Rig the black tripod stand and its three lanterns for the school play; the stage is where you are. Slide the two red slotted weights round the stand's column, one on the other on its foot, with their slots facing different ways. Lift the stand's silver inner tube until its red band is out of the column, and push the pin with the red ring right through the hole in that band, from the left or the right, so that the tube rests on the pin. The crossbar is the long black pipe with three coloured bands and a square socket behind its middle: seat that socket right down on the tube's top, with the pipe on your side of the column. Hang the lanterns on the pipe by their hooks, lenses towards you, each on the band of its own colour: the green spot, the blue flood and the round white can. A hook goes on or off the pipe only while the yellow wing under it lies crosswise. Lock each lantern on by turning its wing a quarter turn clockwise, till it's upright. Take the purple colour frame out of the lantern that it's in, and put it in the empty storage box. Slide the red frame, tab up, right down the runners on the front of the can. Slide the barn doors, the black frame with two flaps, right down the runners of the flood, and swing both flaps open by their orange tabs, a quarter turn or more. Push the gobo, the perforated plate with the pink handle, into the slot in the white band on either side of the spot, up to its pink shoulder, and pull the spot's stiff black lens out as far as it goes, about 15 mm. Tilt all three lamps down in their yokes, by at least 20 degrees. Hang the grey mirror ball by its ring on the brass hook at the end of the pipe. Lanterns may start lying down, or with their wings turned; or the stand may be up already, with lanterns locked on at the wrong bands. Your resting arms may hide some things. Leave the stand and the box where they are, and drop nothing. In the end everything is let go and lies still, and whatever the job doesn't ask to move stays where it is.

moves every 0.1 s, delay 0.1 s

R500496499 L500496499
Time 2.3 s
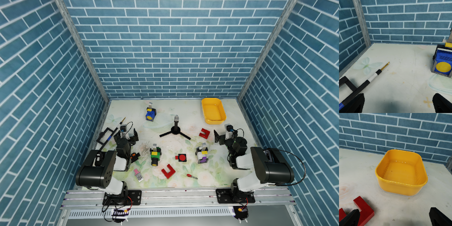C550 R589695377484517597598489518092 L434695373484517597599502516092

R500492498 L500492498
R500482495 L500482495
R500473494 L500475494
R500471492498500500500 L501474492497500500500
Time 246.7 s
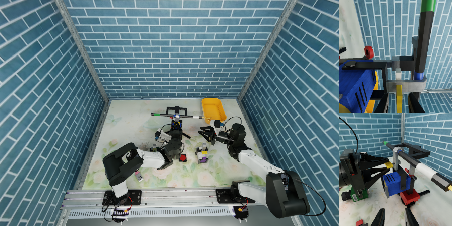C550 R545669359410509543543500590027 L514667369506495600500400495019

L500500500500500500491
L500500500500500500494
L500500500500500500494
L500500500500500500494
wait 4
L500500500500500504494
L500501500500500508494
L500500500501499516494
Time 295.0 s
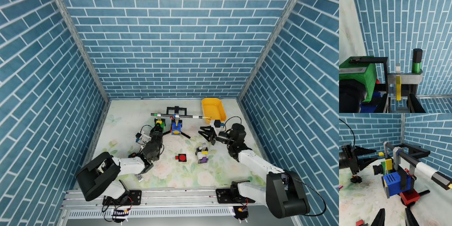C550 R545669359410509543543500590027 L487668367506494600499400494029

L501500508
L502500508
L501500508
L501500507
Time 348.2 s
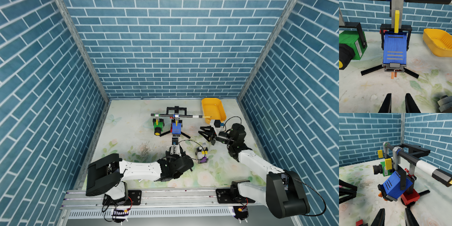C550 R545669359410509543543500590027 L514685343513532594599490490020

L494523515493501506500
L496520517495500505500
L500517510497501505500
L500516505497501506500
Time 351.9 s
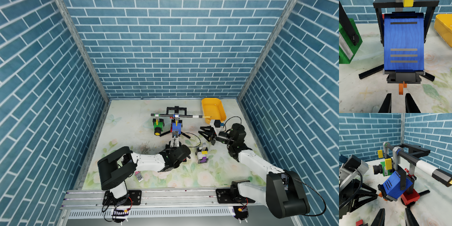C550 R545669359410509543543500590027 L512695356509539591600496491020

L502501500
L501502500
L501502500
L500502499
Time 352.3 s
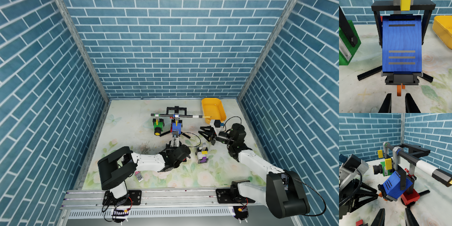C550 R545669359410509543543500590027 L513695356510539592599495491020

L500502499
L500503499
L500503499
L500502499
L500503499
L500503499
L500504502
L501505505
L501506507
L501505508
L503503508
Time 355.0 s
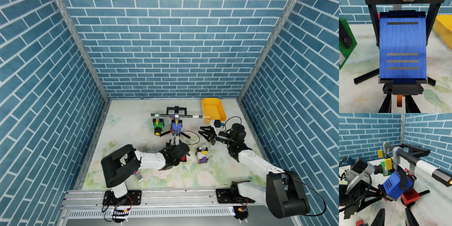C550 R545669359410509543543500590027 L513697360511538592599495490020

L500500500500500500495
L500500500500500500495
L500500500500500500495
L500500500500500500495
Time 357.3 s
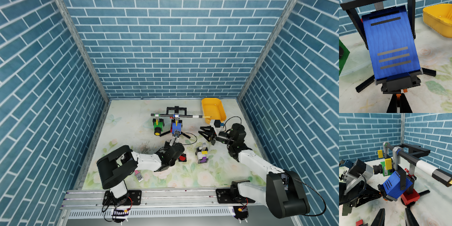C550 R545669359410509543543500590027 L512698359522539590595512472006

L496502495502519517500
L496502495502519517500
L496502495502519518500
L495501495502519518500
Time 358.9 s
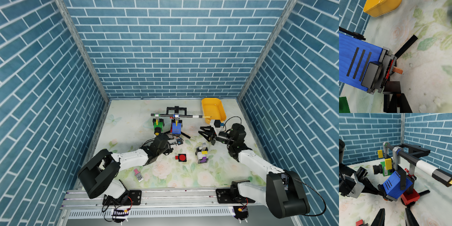C550 R545669359410509543543500590027 L506699358550557565528561426006

L495498499502519518500
L495498499502519518500
L495498500502518517500
L495498500502518517500
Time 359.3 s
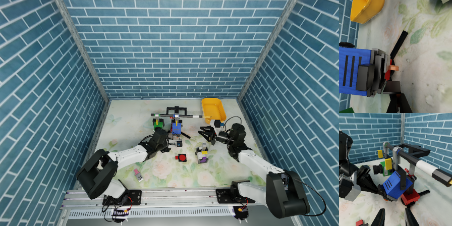C550 R545669359410509543543500590027 L505699359551565557503565424006

L495498501502518517500
L496498501501516515500
L496498502501514513500
L496498501501511510500
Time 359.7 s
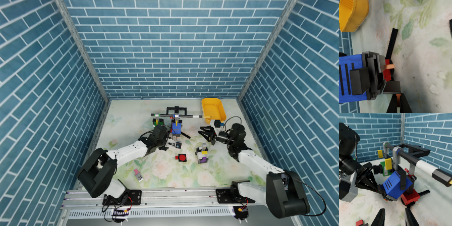C550 R545669359410509543543500590027 L503698360549572550480565427006

L497498501501508508500
L498498501501505505500
L498498500500502503500
L498498500
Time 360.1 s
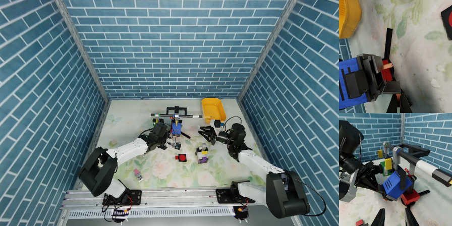C550 R545669359410509543543500590027 L503698360548574547469564430006

L499498500
L499498500
L499498500
L499498500
L499498500
hold
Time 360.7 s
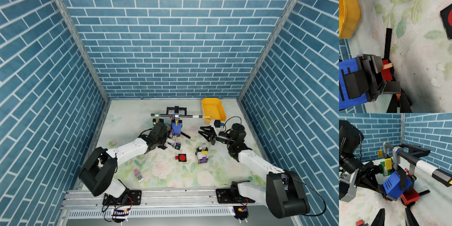C550 R545669359410509543543500590027 L502698360547575547468564430006

hold
hold
hold
L500499500500500499514
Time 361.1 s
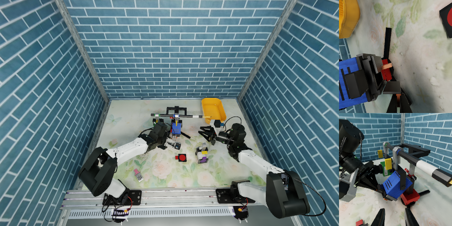C550 R545669359410509543543500590027 L502698360547575546468563429006

L500500500500500500512
L501500500500500500507
hold
hold
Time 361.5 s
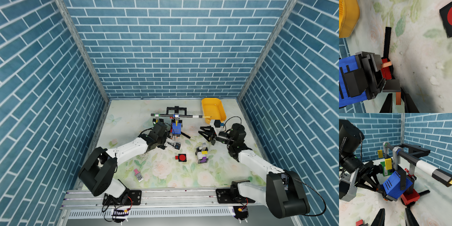C550 R545669359410509543543500590027 L502698360546576546468563429018

hold
L499492497
L496485494
L491477489
L487469484
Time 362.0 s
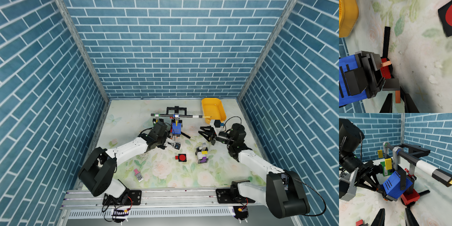C550 R545669359410509543543500590027 L501697359546576546467562429018

L487470485
L488477487
L492489491
L495496493
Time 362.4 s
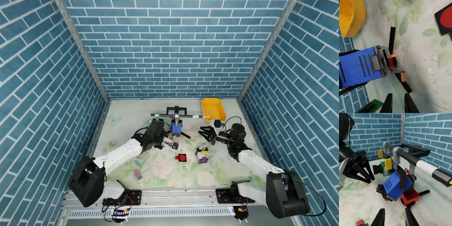C550 R545669359410509543543500590027 L498689356546575547469564430018

L498497496
L499495497
L500494499
L500494499
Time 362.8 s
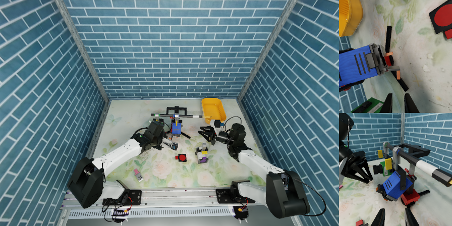C550 R545669359410509543543500590027 L497689355545577546467562428018

L501494499
L501494500
L501494500
L501494499
L501494500
L501494500
L501494500
R498502499495503500500 L494496495
R495503498491505501500 L487497490
R490506497481511500500 L473503479501501498505
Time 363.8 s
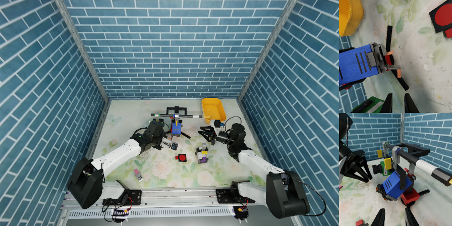C550 R545669359411510544544501590027 L496688355545576547468563429018

R485508496472516500500 L462514469499502500505
R483511496465523498500 L455521463491495499507
R484511499461529495500 L456521462485488497500
R487513501461534492500 L466520467477479494500
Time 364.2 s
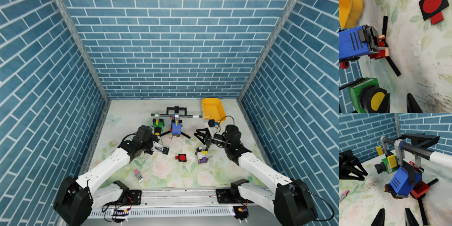C550 R537670354415522549553520583027 L483688348544574550473564428025

R491516502462537489500 L475521471471472492500
R494520501467540485500 L480522475467466491500
R496523501471542482500 L481517478467462491500
R498526500479543479495 L480512481468458491505
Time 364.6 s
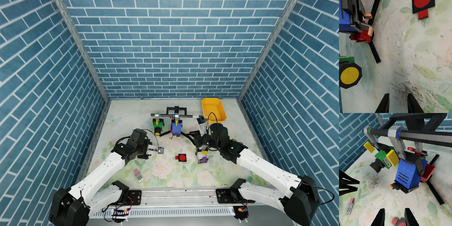C550 R527671351432547557573537557027 L475692340538582542497546411026

R500525499487545477495 L479511482469456492505
R501526499499545476495 L477512481469454493500
R500526499508544476500 L477512480470453494500
R501529500520540478500 L477512480470451495500
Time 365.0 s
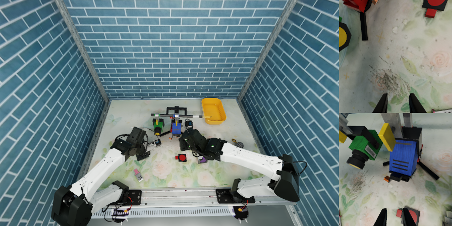C550 R519679346466568566594523525021 L470693336531590532537519409030

R500529501530535481500 L477511480471450496500
R501527502536527486500 L477511479471449497500
R498522504539521491500 L477510478471448498500
R500510512533514497500 L476510477471447499506
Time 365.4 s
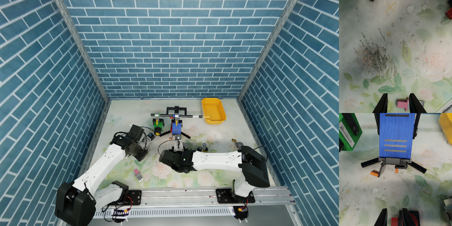C550 R514693343500555583600497502021 L465695331523595520576495435030

R504504517526510500500 L477509477471446499506
R507497521518507502500 L478509475471445500505
R505494522512505501500 L480508474471444501500
R506497520508504498500 L481507474472446502500
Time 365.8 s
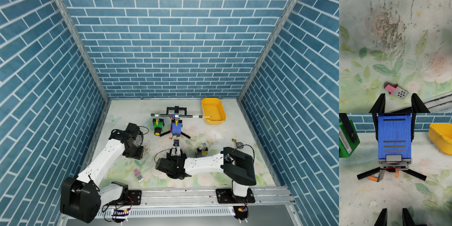C550 R513697347505537593600499494021 L458696328517598507598484485037

R506501515506503496500 L482507474473449503500
R506503509505502495500 L485507476475455504500
R506503505504501494500 L487507477477459504500
R507502503503502494500 L493514478482470504500
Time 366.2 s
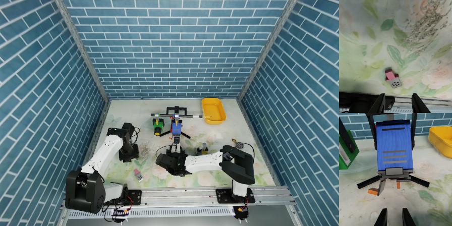C550 R513697351505534594600502493021 L453698324516599493593488536037

R508502502503502494500 L497521479486479503500
R508502502503503495500 L501524480489488502500
R508502502503503495500 L502524482491492501500
R509503502503503494500 L502516488494495501500
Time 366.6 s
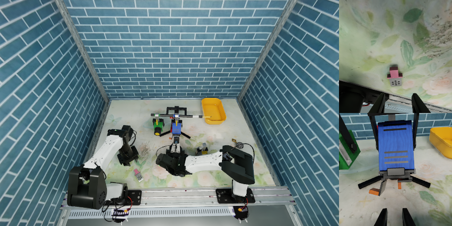C550 R512697351505534594600502494021 L452703321516598486583494555037

R509502502503503495500 L501510490495497501500
R508503502502503495500 L501507490495498501500
R508503502502503495500 L500507489494499501500
R509503502502503494500 L500507488494499501500
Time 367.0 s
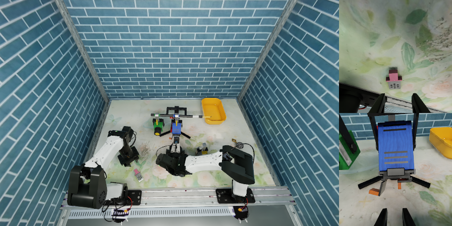C550 R512696351505533594600502494021 L452704321516598487582494557037

R508503502502502494500 L500507488494499501500
R508503502502502494500 L501507488494500501500
R508503502502503495500 L500507487494500501500
R509503502502503495500 L500507487494500501500
R508503502502503495500 L500506487494500501500
R508503502502502495500 L500506487494500501500
R508503502502503494500 L500506487494500501500
R508503502502503495500 L500506487494500501500
R509503502502503495500 L500506487494500501500
R508503502502502495500 L500506488494500500500
R508503502502502495500 L500504491495499500500
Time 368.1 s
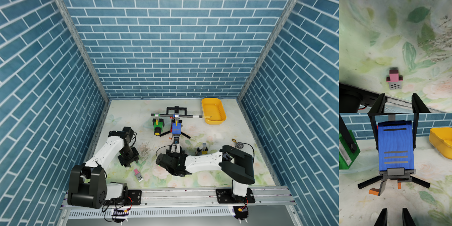C550 R512697351505534594600502494021 L452705320516598486582495557037

R508502502502503495500 L500502494497499500500
R509503502502503495500 L500500495
R509503502502503495500 L500500495
R509503502502503494500 L500500495
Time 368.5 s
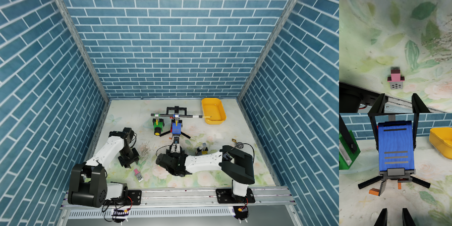C550 R512696351505533594600502494021 L452706319516597484582496558037

R509503502502503494500 L500500495
R509503502502503495500 L500500495
R508502502502503495500 L500500496
R508503502502503495500 L500499497
R508503502502503495500 L500499498
R508502502502502495500
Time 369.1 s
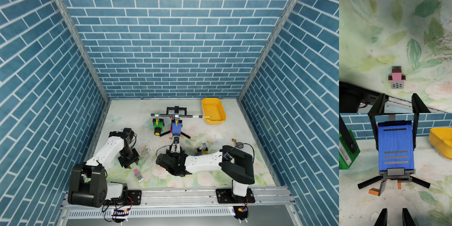C550 R513697351505534594600502494021 L452706319516597483581497558037

R508502502502503495500
R508502502502503495500
R508502502502503495500
R508502502502503495500
R508502502503503495500
R508502502502503495500
R508502502502503495500
R508504508503503495500
R508506514503503495500
R509508521503503495500
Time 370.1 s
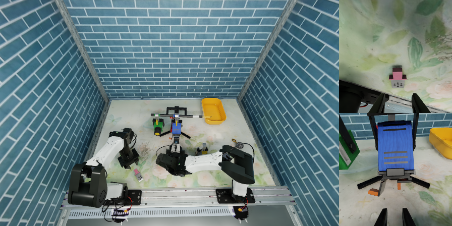C550 R513697352505533594600502494021 L452706318516597482581497558037

R509511524503502494500
R507511521502501494500
R504510517501500495500
R501508509501499496500
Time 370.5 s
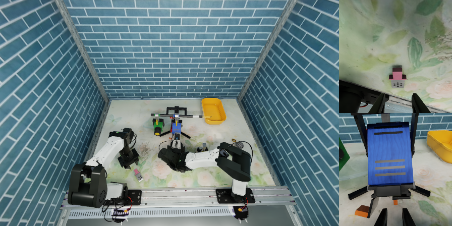C550 R515698359509531595600500491021 L452706318516597482581497558037

R501507504500499496500
R503507501500500496500
R504508500500500496500
R504508500500501496500
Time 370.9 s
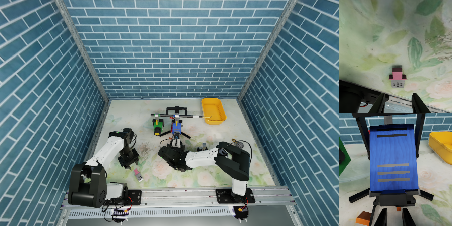C550 R514698361507530595600500492021 L452706318516597482581497558037

R505508500499501496500
R505508500499501496500
R504508500499501496500
R505507500499501496500
R505508500499501495500
R505507500499501495500
R505507500500501496500
R505507500500501496500
R504507500500501496500
R505507500500501496500
R505507500499501496500
R505507500499501496500
R505508500499501496500
R505507500500501496500
R505507500500501496500
R505507500500501496500
R505508500499501495500
R505508500499501495500
R505507500500501496500
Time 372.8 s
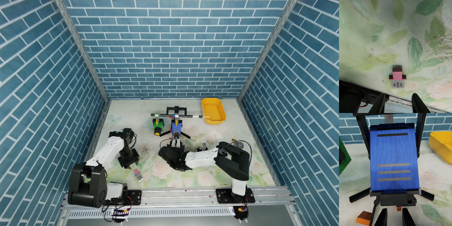C550 R514698361507530595600500492021 L452706318516597482581497558037

R505506500500501496500
R505505500500501496500
R505505500500501496500
R505505500500501497500
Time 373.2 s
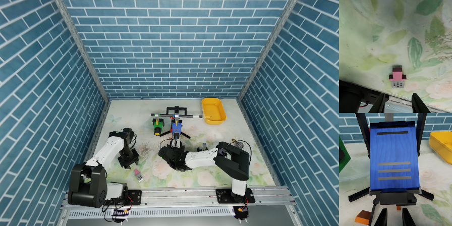C550 R514699361507530595600499492021 L452706318516597482581497558037

R505505500500501497500
R504505500500501497500
R504504501500501497500
R504504501500501497500
R504504501500501497500
R504504501500501497500
R504504501500501497500
R504504500
R504504500
R503504500
R503503500
R504504503
R504505506
R504505508
R504506508
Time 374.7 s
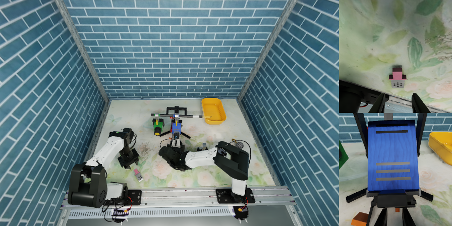C550 R515699362508530595600498492021 L452706318516597482581497558037

R502506508
R502506507
R501505504
R501504502
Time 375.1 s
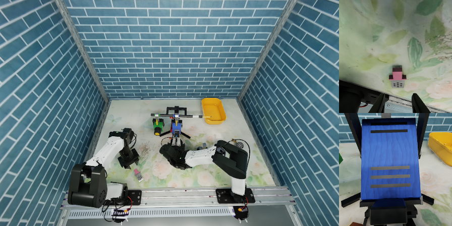C550 R515700364509530595600498491021 L452706318516597482581497558037

R500503501
R501503501
R501503501
R501503501
R501503501
R501503501
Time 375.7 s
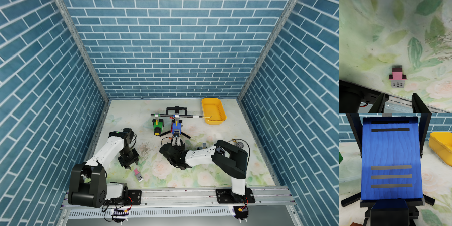C550 R515701364509530595600497492021 L452706318516597482581497558037

R501502501
R501502500
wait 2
R501501500500500500495
R501501500500500500495
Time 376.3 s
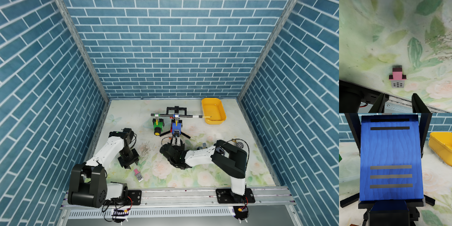C550 R515701364509530595600497492020 L452706318516597482581497558037

R501501500500500500495
R500501499500500499495
R500501499500500499495
R500501499500500499495
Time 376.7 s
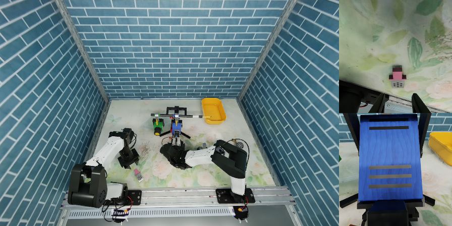C550 R515701365509530595600497492012 L452706318516597482581497558037

R500500499500500500495
R500500499500500500495
R500500499500500500495
R500500499500500500495
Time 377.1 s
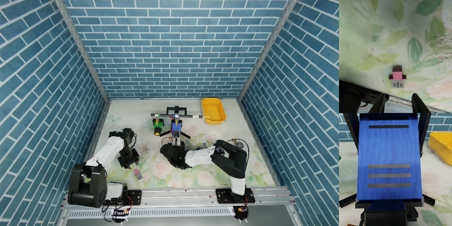C550 R516701365509530595600497492006 L452706318516597482581497558037

hold
R500500499500500500508
hold
hold
hold
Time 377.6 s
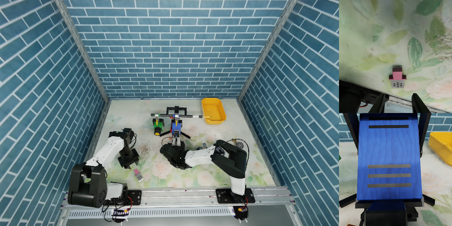C550 R516701365509530595600497492006 L452706318516597482581497558037

R501500499500498498500
R501500499499496496500
R502501498499493493500
R501501496498489490500
R501501495497486487500
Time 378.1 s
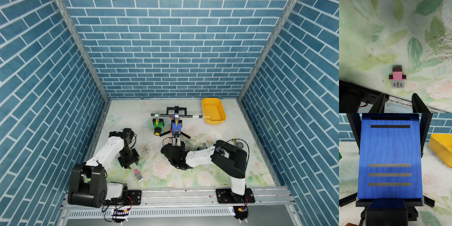C550 R516701365507529595600494494006 L452706318516597482581497558037

R500502495496484486500
R499502495496483484500
R499502494496482484500
R499502494497481483500
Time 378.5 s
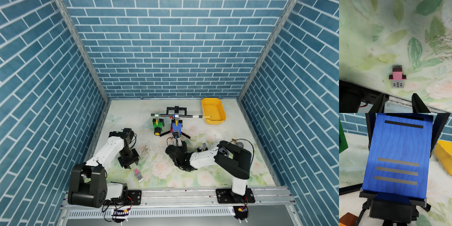C550 R517701364499530595598482507006 L452706318516597482581497558037

R500502494497480482500
R499502495497479482500
R498502495496478481500
R498502495496477480500
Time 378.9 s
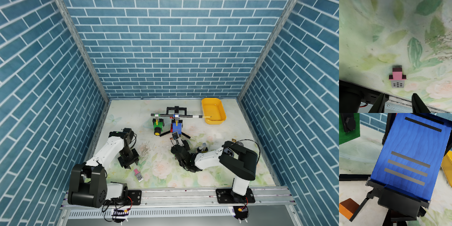C550 R518702363488533593592468524006 L452706318516597482581497558037

R499502495496477480500
R500501495497476480500
R500501495497476480500
R500501495497476479500
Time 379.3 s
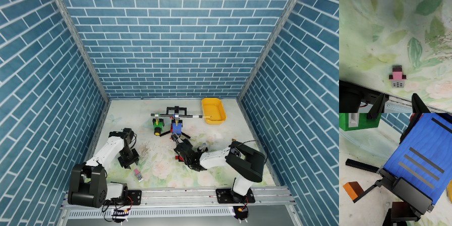C550 R519702363476539589578453542006 L452706318516597482581497558037

R500500495497476479500
R501500495497476479500
R501500496497476479500
R502500496497476479500
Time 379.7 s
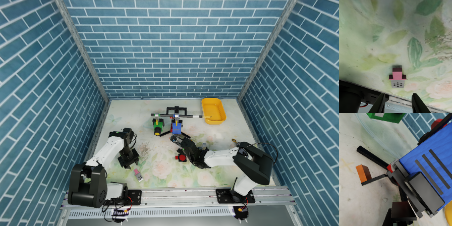C550 R520702363467547582557442557006 L452706318516597482581497558037

R502499497497476479500
R502499497497476479500
R502499497496476479500
R502498498496476479500
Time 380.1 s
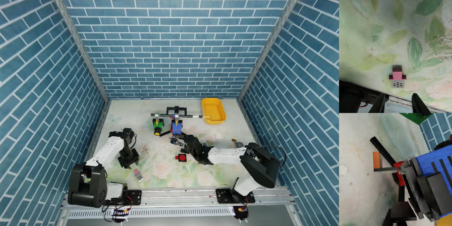C550 R522702363460556573532434568006 L452706318516597482581497558037

R502498499496476480500
R502498499497477480500
R503497500497478481500
R503497500497480482500
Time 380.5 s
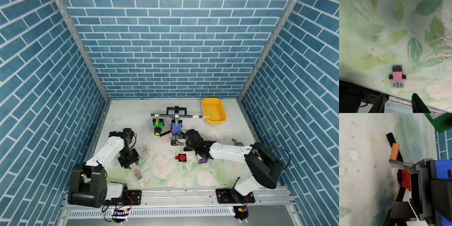C550 R522701363457566562504433574006 L452706318516597482581497558037

R503497500498482484500
R502498500498485488500
R501498500499488491500
R500498500499492494500
